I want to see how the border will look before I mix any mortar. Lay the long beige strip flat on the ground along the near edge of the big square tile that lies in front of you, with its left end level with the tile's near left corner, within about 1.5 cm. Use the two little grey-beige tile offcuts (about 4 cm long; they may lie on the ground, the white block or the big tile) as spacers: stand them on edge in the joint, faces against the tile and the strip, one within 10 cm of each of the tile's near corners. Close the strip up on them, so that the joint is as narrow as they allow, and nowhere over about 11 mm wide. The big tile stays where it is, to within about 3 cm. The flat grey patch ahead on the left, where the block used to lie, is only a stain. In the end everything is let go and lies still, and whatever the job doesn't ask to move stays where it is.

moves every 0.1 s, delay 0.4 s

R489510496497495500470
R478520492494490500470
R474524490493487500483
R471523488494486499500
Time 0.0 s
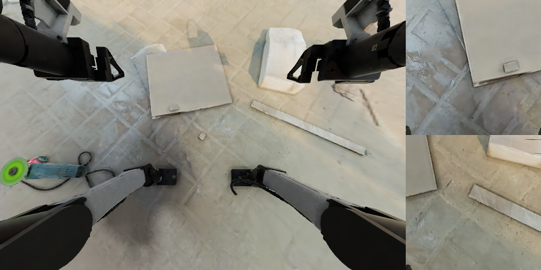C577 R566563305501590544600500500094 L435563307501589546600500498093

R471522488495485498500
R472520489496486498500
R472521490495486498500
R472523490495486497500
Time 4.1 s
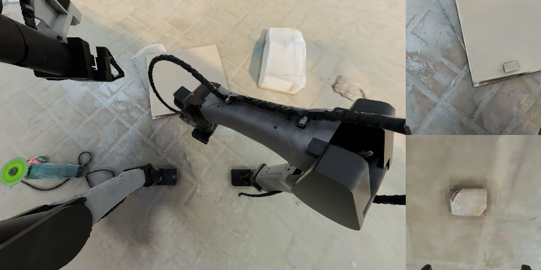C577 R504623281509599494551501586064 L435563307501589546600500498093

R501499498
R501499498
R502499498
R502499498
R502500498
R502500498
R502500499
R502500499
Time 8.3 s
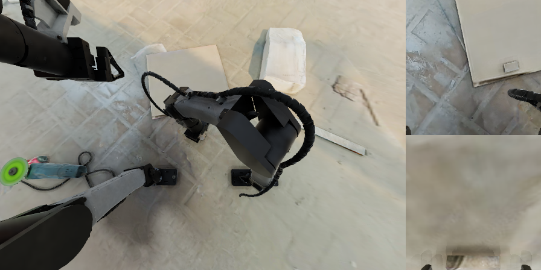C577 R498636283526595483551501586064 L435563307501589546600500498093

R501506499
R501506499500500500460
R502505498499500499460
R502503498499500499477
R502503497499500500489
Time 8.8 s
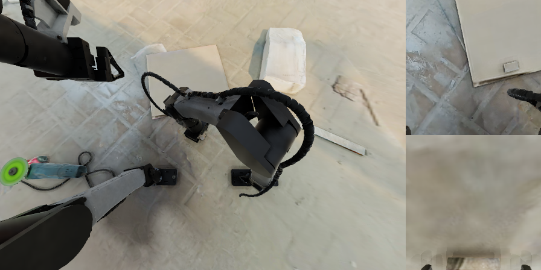C577 R498637283526595483552501586064 L435563307501589546600500498093

R502503497499500500489
R502503497499500500489
R502494497500500502490 L485501496500494500500
R501485497502500504490 L470502493500488500500
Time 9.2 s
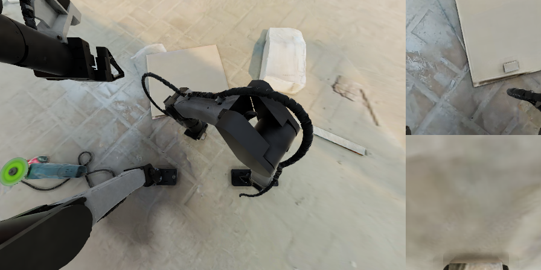C577 R498637283527595485551500586035 L435563307501589546600500498093

R501479498503500506490 L463502491500485500500
R497472500505501510490 L461501489501485500500
R493468502508502514490 L461500489501485500500
R491470503508503515490 L463500490501485500500
R485476505510506518490 L470499492501488501500
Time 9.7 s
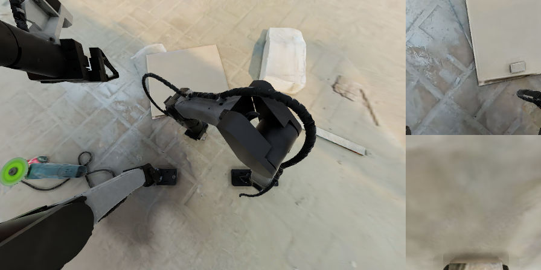C577 R499637283526595485551500586035 L429563306497589545600500506093

R479481508511509520490 L475500495501491501500
R473487510512512522490 L476500495501491500500
R467488514514514523490 L475501496500491500500
R462489515516515524490 L476501496500491500500
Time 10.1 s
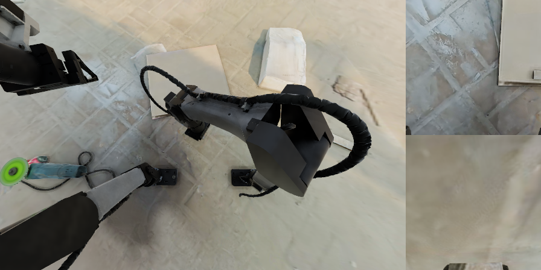C577 R498630283516598491552499585035 L416564302489589544597500525093

R460489516517515525490 L478500497501492500500
R459487518519515525490 L478498497501492501500
R458484521520516525490 L479497497501492501500
R458482524522516524490 L479497498501492501500
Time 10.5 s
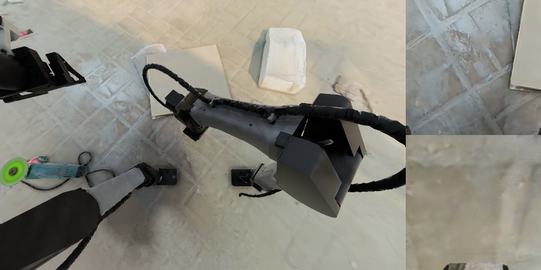C577 R493628284501600501561499579035 L409564299484589542594500535093

R458481525523517524490 L479495498502492502500
R459480526524517524490 L479494497502492502500
R459478527525518524490 L480493497502492502500
R459475528526518523490 L481494498502492502500
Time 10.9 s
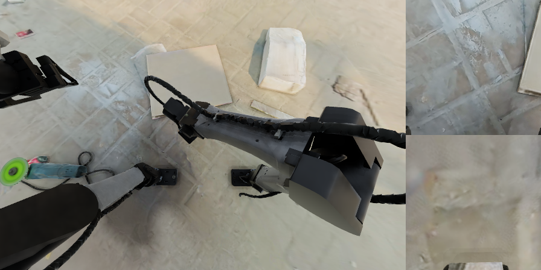C577 R485630285485598515571500571035 L402566298482590540591500542093

R460475529527518523490 L482495498502493502500
R462478528527518521490 L483495498501493502500
R465482527527518519490 L483495498501493502500
R466481526527518518490 L483495498501494502500
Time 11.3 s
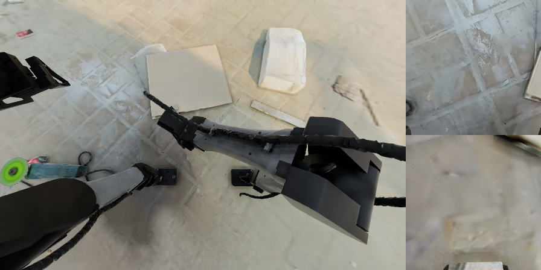C577 R476630288475590535579499561035 L397566296479590539587499549093

R467478526528518518490 L484494497501494502500
R467475527529519518490 L485494497501494502500
R465471527530519519490 L486494498501495502500
R464468527529518519490 L487495498501495502500
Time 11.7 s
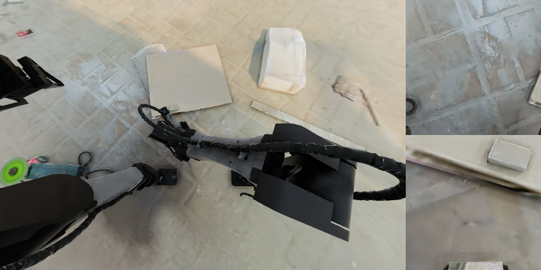C577 R466630292470576558587497550035 L393566296477590538584499554093

R467468526528517518490 L488495498501495502500
R474476525524515516490 L489494499501496502500
R480483523520512514490 L489494499501496503500
R487484517515509511490 L491494499500497503500
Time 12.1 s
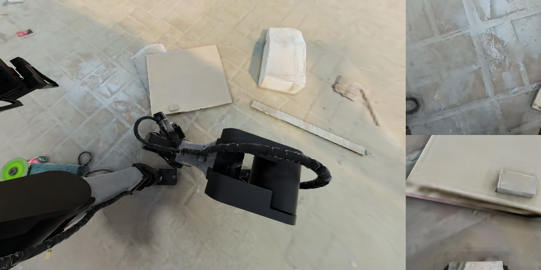C577 R458632296473558577592492538035 L390566295475590537582499558093

R490486514511506509490 L492495499500497502500
R491485512508504509490 L493495499500497502500
R491488511506503508490 L493495499500497502500
R493492510505503507490 L494495498500497502500
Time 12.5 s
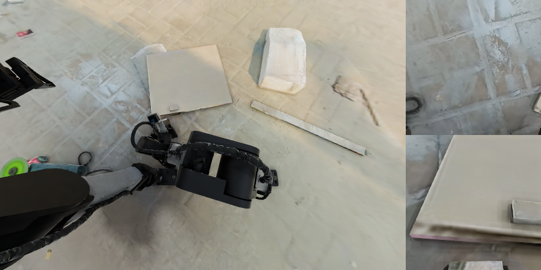C577 R451633301478541589596493527035 L388566294474589537580499560093

R494493510505503507490 L494495499501498502500
R495496509504502506490 L494495499501498502500
R495498508504502504490 L494495499
R496501506503501503490 L495495499
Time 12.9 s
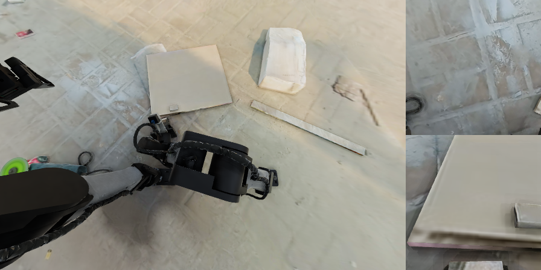C577 R450634303479536591597495525035 L387566294474589536580499560093

R497500506502501502490 L495495499
R498500505 L495495500
R498500504 L496495500
R498500504 L496495500
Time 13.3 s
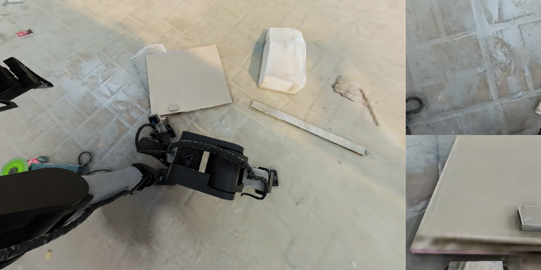C577 R449634304478533592597498523034 L387566294473589536579499561093

R498500505 L496495500
R498500505 L496495500
R498500504 L496495500
R498500504 L496495500
R498500504 L497497500
R498500505 L498499500
R498500504
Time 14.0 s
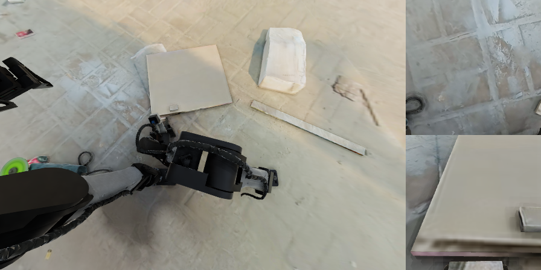C577 R448634304479532592597499523034 L387566294473589536579499561093

R498500504
R499500504
R499500504
R499500504
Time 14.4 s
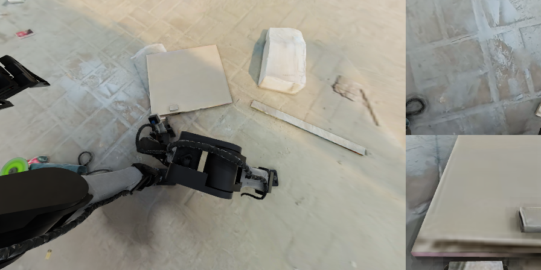C577 R448634304479532592597499523034 L386565294472589537579499562093

R499500504
R499500504
R499500503
R499500503
R500500502
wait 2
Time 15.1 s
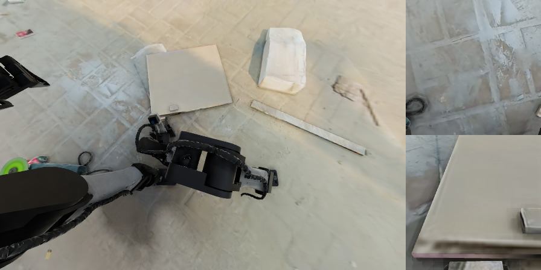C577 R448634304479532592597499523034 L386565294472589536578500562093

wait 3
R501505502500500498490
R501510501499500497490
R501510501499500497490
R502509500499500497490
R503509499498500496524
R503509499498500496524
R503508499499500497517
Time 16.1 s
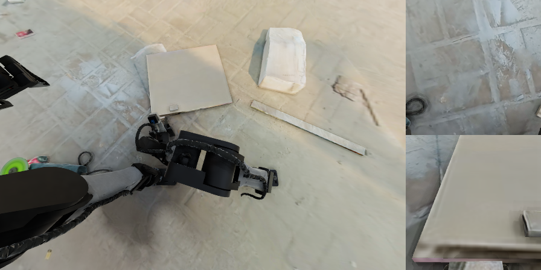C577 R447634305479531593597500523034 L386565294471589536578500562093

R501505498
R501504497
R501504498
R502493494502499499528 L512509503498502498476
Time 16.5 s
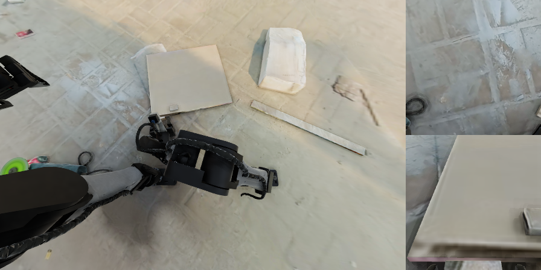C577 R448635305479532593597499522056 L386565294471589536578500562093

R503482490505499500528 L524517506495504497476
R504473487507499501515 L533524508494506495486
R510467487507499501500 L539527507493507495500
R514461486506499502500 L539525504493505496500
R515457487506499504500 L537523504494505496500
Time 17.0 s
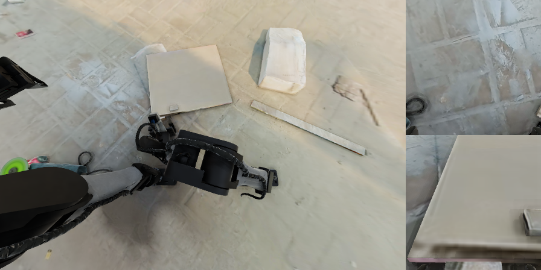C577 R448635305479531593597498522076 L386566295472589536579500562076

R522458490503498507485 L536523504494505496500
R530462492499496507485 L535525503493504496500
R532469493497495507491 L533523502493504497500
R533474495494494506500 L532521502494503497500
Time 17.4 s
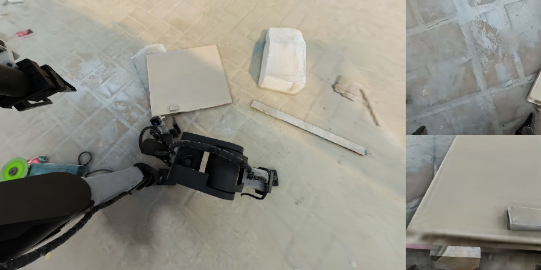C577 R452633303479530593597493525084 L398574299481593531584500554069

R535480498493494505500 L529520501494503498500
R539485497491493504500 L529521501494503498500
R526487496493494504500 L521517498495502498500
R525489495493494503500 L521517498495502498500
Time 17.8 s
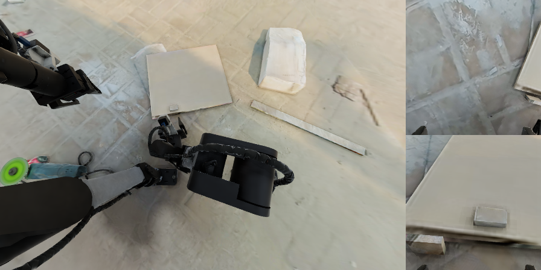C577 R463627300475532591596493529070 L409582302487596526588499548069

R527491494492493502500 L521519499494502498500
R539492494491492500500 L527523500492504497500
R528490496494494501500 L521520499493503498500
R526491495494493501500 L519520498492502498500
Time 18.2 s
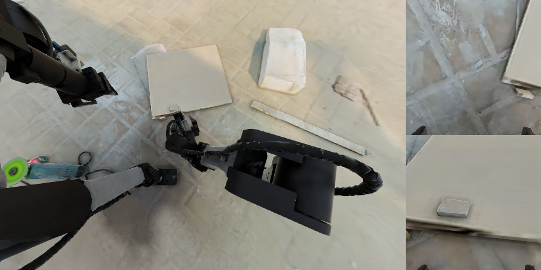C577 R475624300471540587594496533070 L417587304490597523590499544069

R528495493492491499500 L520521497492502498500
R540497493491491498500 L524523498492503498500
R528494494493492499500 L519521496492502498500
R526497492493491498500 L518520496492502498500
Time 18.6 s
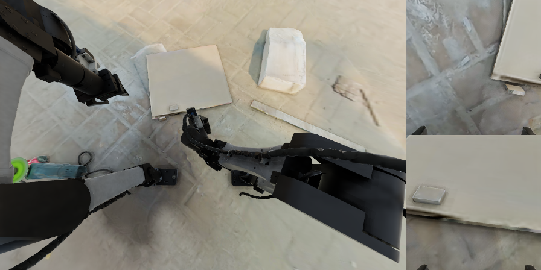C577 R487623300468548582593499537070 L424591306493598520592499540069

R529501490492490497500 L518519497492502498500
R540501490491490496500 L523522497492503498500
R527499490493491497500 L518519495492502498500
R524500489492489496500 L517518494492502498500
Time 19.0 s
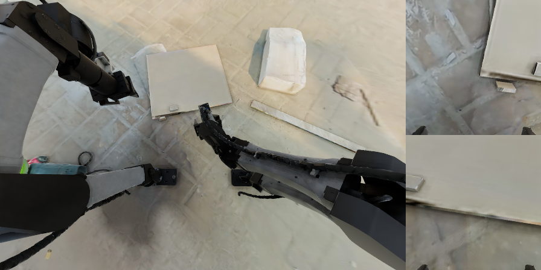C577 R498622301466555576591501541070 L430595308495599516593499537069

R528505487491488495500 L518518494492502498500
R538502489490488495500 L522520495492503498500
R524498490494489497500 L518517494493503498500
R521498488493486497500 L516517493492502498500
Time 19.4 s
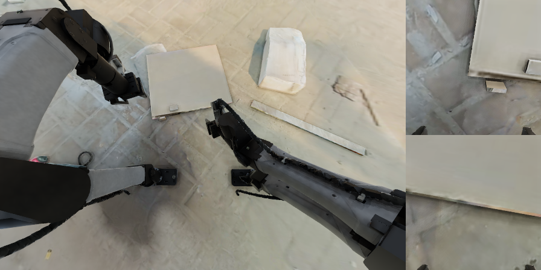C577 R510621301466560572591501542070 L435599310497599512594499534069

R522496490493485497500 L517517493492502498500
R532491494494487497500 L521519493491503498500
R519489494497487498500 L517515493493503498500
R517491491497485498500 L515514493493502498500
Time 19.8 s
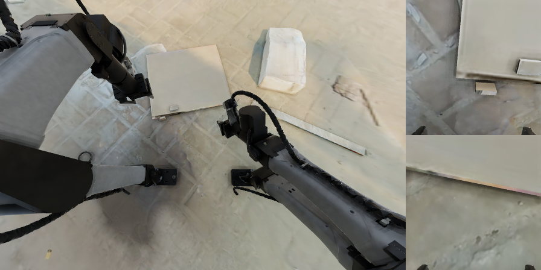C577 R524624299466571562588501547070 L440603312498600509595499531069

R522493491495485497500 L515514493493502498500
R533494493494486496500 L519516493492503498500
R521493494496487497500 L516513493493502498500
R519494492497486497500 L514512493493502498500
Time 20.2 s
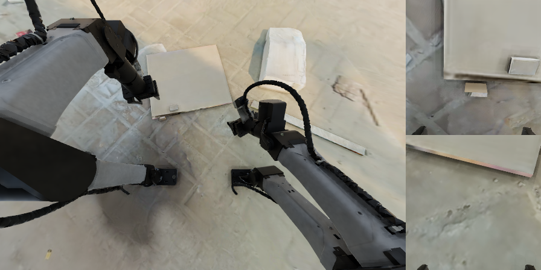C577 R535624299466577553585502552070 L445606313499600506596500528069

R522494491496485496500 L514511494494502498500
R533494493495487495500 L516512495493502498500
R523493494497488496500 L514509495494502498500
R521494492497487496500 L513507495494502498500
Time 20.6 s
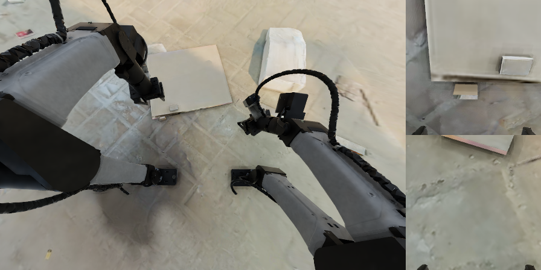C577 R547624299466583545582503557070 L449610314500600502597500526069

R524495491495487496500 L513507495495502498500
R534494494494488495500 L515508495494502498500
R524494495496490496500 L512507494494502499500
R524495492496489495500 L511507494494502499500
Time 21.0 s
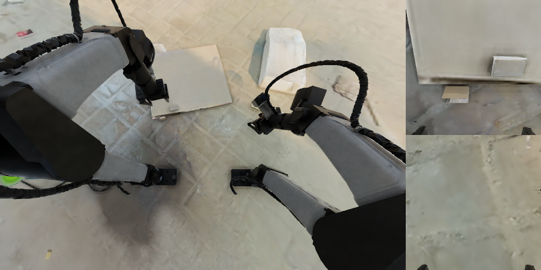C577 R558624298468587537578502563069 L452613314500600499597500524069

R527496490494489494500 L511506494495502499500
R537496491493489492500 L512507493494502499500
R527496492494491493500 L510506493494501499500
R526496490494491493500 L510506493494501498500
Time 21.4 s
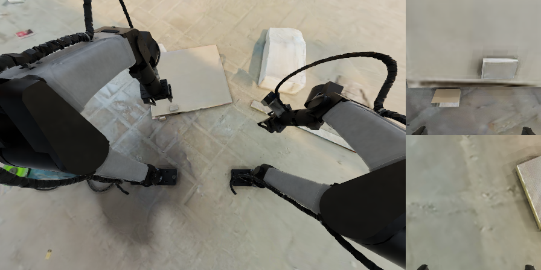C577 R569623299469590531573502568069 L455615316501600497598500522069

R529496489493490493500 L509506493495501499500
R538496491492490492500 L510506493494502499500
R528496491493492494500 L509505492495501499500
R526496490493491494500 L508505492495501499500
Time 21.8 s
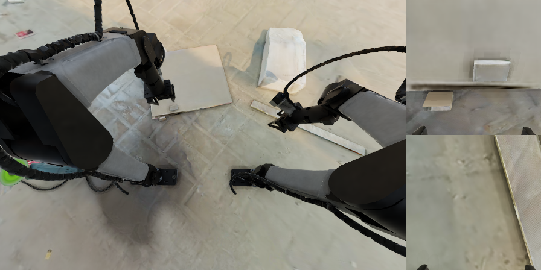C577 R580623299473593524568500573069 L457617316501600495598500520069

R528495489492491494500 L507504491495501499500
R537495490492491493500 L508506491494501499500
R527496491493493494500 L507505491494501499500
R526496490493492494500 L507505492494501499500
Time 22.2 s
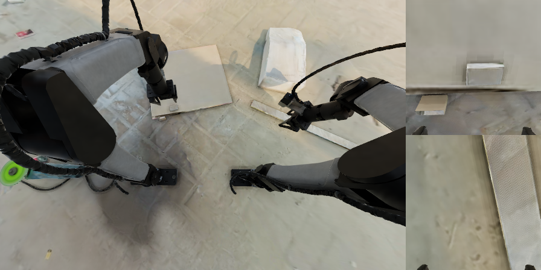C577 R593623298479596518563499578069 L459618317501600494598500519069

R527495490492491494500 L506503492495501499500
R534495491492491493500 L507503491495501499500
R527495491493493494500 L506503490495501499500
R521495490493493495500 L505503490495501499500
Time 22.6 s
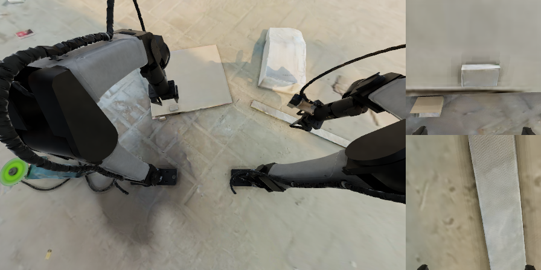C577 R605624298486598512558498581069 L460619317502600493598500519069

R516495491494494496500 L504503490495501500500
R516495492494495496500 L504503490495501500500
R513495492495496497500 L504503491495501500500
R510495492495496498500 L504503491495501500500
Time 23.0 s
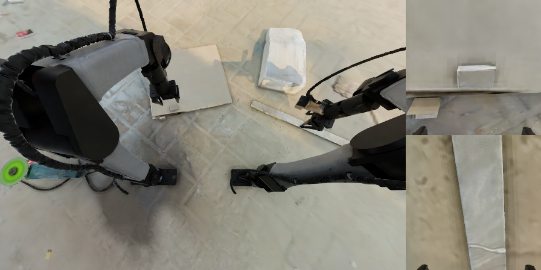C577 R616624298493599507553498585069 L461619318502600493598499518069

R507495493496496498500 L503503491495500499500
R505495494496497499500 L503502490495500499500
R504495494496497499500 L503502490495500499500
R504495495496498499500 L503502490495500500500
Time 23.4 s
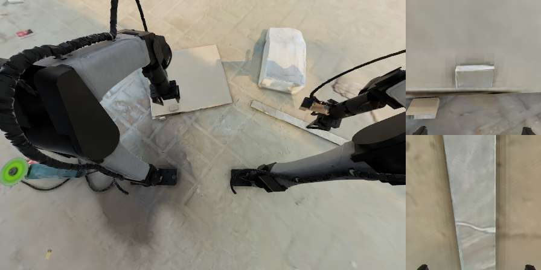C577 R623624297497600504549498587069 L462619318502600493598499518069

R504495494496498499500 L503502490495501500500
R501495494497498500500 L503502490495501500500
R498495494497499501500 L503502490495501500500
R496495494 L503502490495501499500
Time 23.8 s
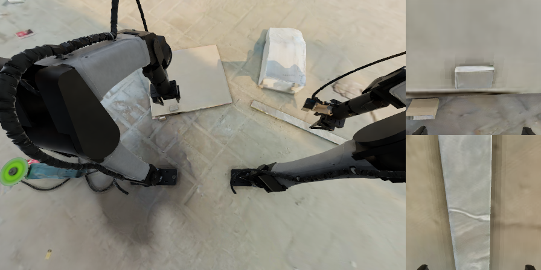C577 R626624297500600503547498588069 L462619318502600493598499518069

R495495495 L503502490495501499500
R495495495 L503502490495501499500
R495495495 L503502490495501500500
R496495496 L503502490495501500500
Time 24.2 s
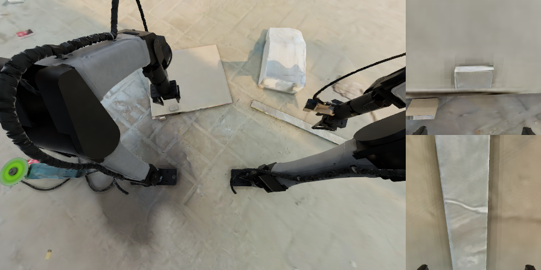C577 R628624297501600502546498589069 L462619318502600493598499518069

R496496497 L502502490495501500500
R496496497 L502501490495500500500
R496496497 L501501491495500500500
R496496497 L501501491495500500500
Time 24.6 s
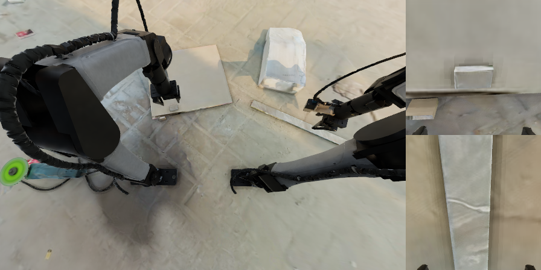C577 R628624296501600501546499589069 L462620318502600493598499518069

R496496497 L501501490495500500500
R496496497 L501501489495500500500
R497496498 L501501489495500500500
R498496499 L501501489495500500500
R499497500 L501501489495500500500
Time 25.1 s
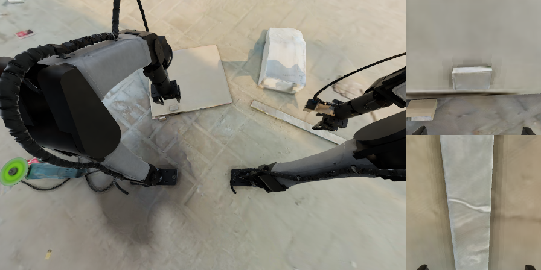C577 R628624296501600501546499589069 L462620318502600493598499518069

R500497501 L501501489495500500500
R500497501 L500501490496500500500
R500497501 L500501492497500500500
R499498501 L500501495
